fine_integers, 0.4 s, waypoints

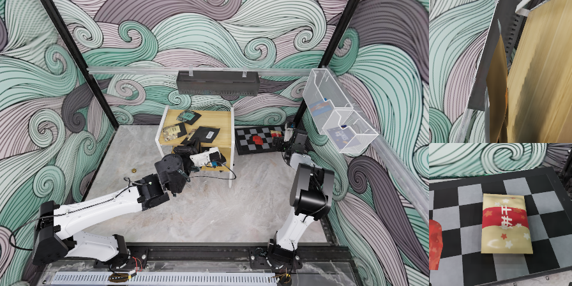R 508 -420 138, 85 -6 -52, -7 -100 -1, 85. L 301 0 369, 95 -31 -3, -13 -30 -95, 7. Camera -133 -61 873, 65 0 -76, 0 -100 0
50794,-41976,13778,27135,-1086,15226,8467,30144,37,36861,-13510,13252,-16451,719

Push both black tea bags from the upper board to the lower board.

50798,-41974,13793,27128,-1081,15236,8446,29515,-2920,36931,-14039,13231,-16549,266
